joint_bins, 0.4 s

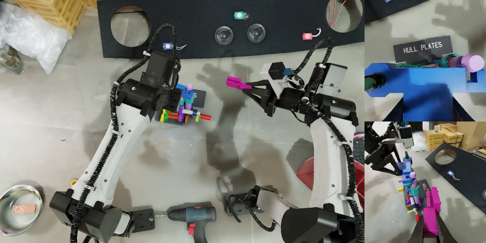R joints -24 78 71 -51 -65 -55, 328 -211 295, 57 74 -36, 79 -62 -1, 16. L joints -30 101 99 -61 1 -1, 371 16 230, 40 -24 -89, -49 -87 1, 52. Camera 87 17 829, 30 -5 -95, -15 -99 0

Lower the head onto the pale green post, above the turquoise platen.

128 128 128 128 128 128 0 122 134 135 130 114 104 28
